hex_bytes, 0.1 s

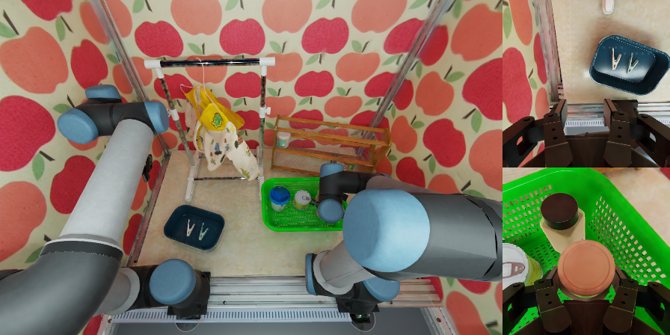R 322 814 451, 28 82 50, 87 0 -50, 58. L -404 560 435, 1 97 -26, 100 0 1, 44. Camera 893, -1 76 65, 100 2 0

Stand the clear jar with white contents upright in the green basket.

7FC7FF80B800800800C9A8008008008008008007B9
